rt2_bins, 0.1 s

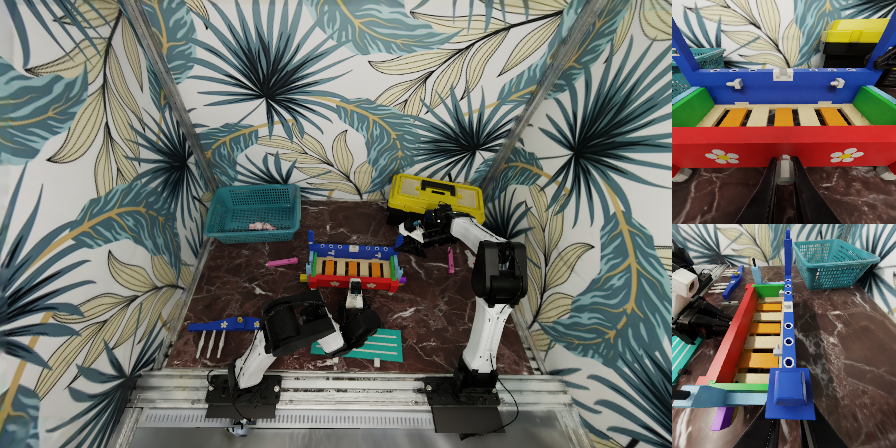R 416 -161 119, 4 86 -50, 100 -4 1, 18. L 288 -6 54, 97 -3 -23, -3 -100 0, 17. Camera -114 68 893, 63 -1 -78, 0 -100 2

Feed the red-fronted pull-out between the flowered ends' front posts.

0 128 128 128 128 128 128 255 128 128 128 128 128 128 163
